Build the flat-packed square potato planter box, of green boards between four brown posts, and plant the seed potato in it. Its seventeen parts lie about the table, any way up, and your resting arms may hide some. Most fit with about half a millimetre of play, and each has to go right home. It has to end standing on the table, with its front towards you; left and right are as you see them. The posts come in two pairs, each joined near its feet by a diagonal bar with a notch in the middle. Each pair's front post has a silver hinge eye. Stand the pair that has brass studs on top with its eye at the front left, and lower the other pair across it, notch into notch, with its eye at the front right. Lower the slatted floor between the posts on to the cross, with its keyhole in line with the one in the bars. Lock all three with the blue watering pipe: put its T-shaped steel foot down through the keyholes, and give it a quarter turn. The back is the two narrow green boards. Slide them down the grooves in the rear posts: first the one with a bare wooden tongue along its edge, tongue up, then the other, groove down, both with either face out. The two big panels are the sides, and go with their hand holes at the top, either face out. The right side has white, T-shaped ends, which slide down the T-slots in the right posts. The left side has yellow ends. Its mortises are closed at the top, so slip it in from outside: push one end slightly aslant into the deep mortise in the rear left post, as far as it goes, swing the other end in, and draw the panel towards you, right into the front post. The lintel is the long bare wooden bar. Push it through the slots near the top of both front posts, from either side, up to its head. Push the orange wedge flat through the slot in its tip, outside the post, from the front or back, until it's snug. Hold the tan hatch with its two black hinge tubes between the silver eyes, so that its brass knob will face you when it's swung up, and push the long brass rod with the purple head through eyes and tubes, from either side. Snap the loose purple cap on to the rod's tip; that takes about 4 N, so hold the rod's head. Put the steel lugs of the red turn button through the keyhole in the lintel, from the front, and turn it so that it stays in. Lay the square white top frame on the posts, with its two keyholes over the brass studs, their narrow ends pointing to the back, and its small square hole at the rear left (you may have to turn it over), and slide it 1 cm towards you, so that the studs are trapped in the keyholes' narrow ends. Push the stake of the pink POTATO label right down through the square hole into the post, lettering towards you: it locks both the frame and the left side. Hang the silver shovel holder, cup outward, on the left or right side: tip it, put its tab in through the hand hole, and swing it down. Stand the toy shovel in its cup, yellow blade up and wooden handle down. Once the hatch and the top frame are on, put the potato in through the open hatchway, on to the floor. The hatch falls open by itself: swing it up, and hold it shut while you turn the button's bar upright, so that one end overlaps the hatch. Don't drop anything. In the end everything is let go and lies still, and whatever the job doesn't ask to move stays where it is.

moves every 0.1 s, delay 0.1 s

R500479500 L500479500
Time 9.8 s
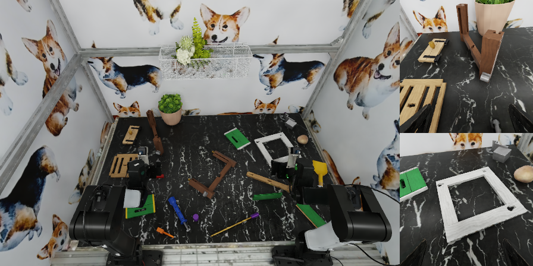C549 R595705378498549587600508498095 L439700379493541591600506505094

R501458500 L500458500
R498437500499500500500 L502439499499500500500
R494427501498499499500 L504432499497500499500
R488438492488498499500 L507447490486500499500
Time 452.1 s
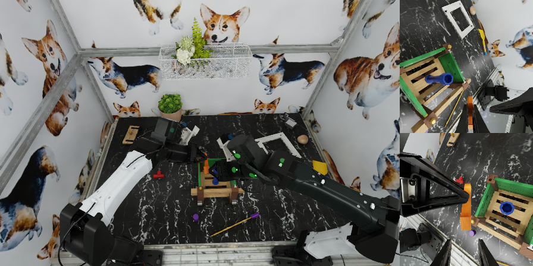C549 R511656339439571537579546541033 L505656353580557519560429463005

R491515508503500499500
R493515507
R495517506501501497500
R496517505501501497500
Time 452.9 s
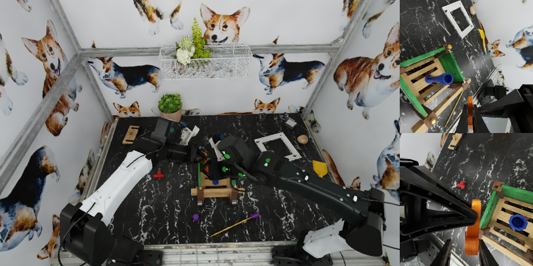C549 R505660343439569539578546543033 L505656353580557519560429463005

R501515501500500497500
R503513500500500497500
R503512499500500497500
R504512499499501496500
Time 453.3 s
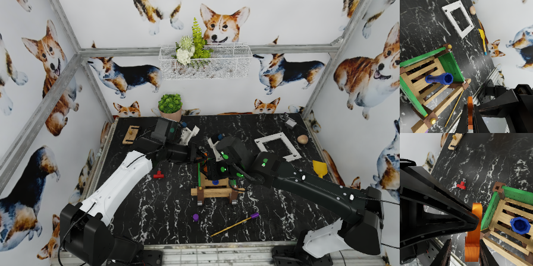C549 R504661343438568539578546543033 L505656353580557519560429463005

R504512499499501496500
R504511499499500497500
R503509499
R502505499
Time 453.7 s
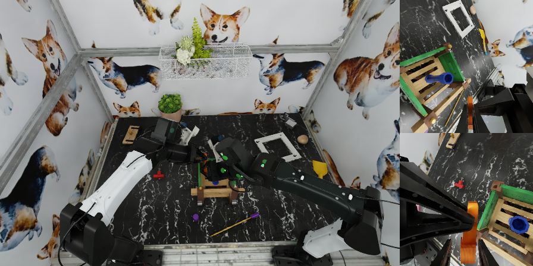C549 R504663343440570539579544542033 L505656352580557519560429464005

hold
hold
R501499500500500500467
R500499500500500500467
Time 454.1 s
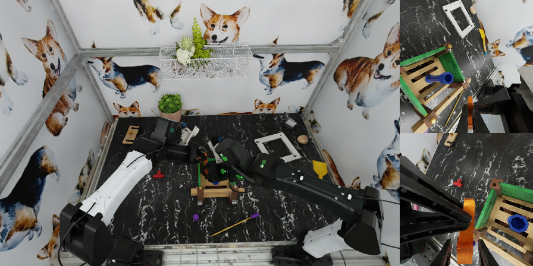C549 R505664343440570539579544543024 L505656352580557519560429464005

R501499500500501500486
R501499500500501500486
R501499500500501500486
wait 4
L500500501500500501514
L500500501500500501514
L495497501500500501511
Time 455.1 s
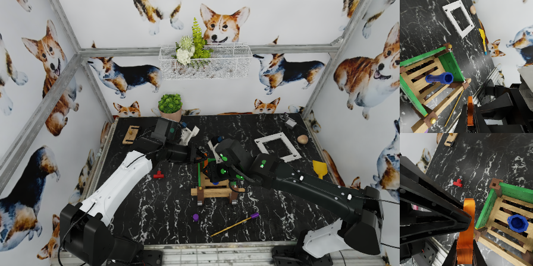C549 R505664343441570539580543542015 L505656352580558519560429464013

L489492500
R498498499 L480484497
R498498499 L471474496
R498498499 L478476495
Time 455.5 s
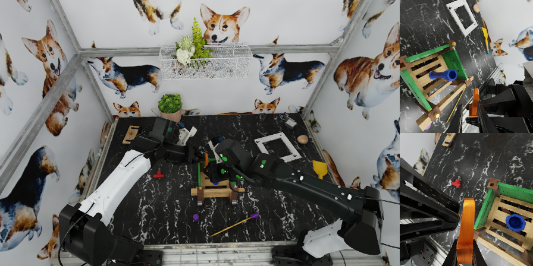C549 R505664343442571540580543542015 L501656352578560519562429466018

R498498499 L489482492502503498500
R498498499 L498492491500504498500
R498498499 L500495494500503498500
R499498500 L501495497500502498500
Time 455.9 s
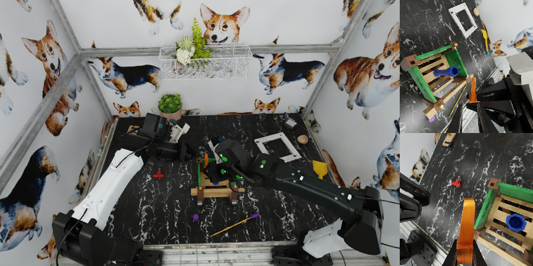C549 R505664343441571540580543542015 L497652351578559520562430465018

R499498500 L501495498
L500495499
L500495500
L500496501
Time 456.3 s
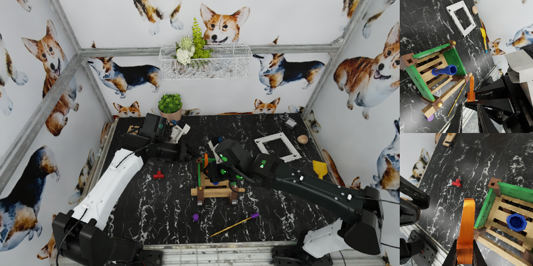C549 R505664343441571539580543542015 L497651351579559518561429465018

L500496501
L500498501
hold
hold
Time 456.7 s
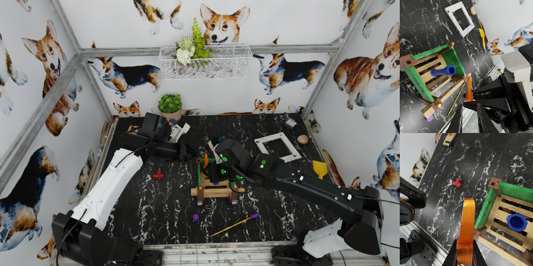C549 R505664343441571539580543542015 L497650351579558518560429464018

hold
R509508493497501496490
R519517484494502491490
R524522480492502489490
R530528474490503486490 L506510491506498502500
R536534472488504483490 L512519483512496503500
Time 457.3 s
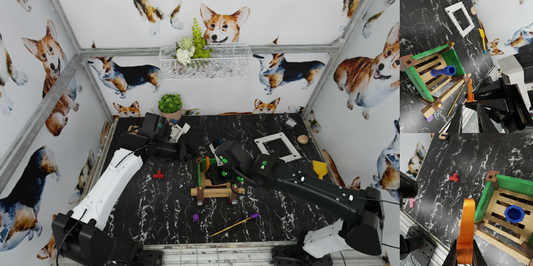C549 R507666340444575536582542540015 L497650351579558519560429464018

R535535474489504483490 L513524480514495504500
R538538473488504482490 L517525483516493504500
R540538471488505481490 L516526492519490504500
R538535473489505482490 L514526496517489504500
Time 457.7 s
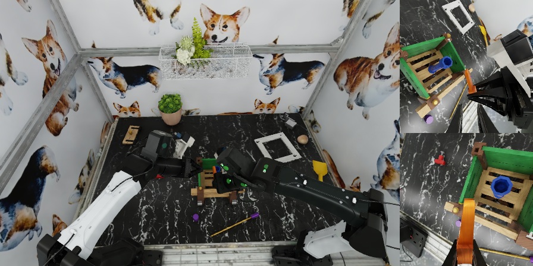C549 R515673333455584529587535534015 L501657340578558526562436455018

R540534472489505482490 L514525495519488503500
R542535472488505481490 L514522497521486503500
R540533473489504482490 L512522497519486502500
R541533472489504481490 L512521496520486502500
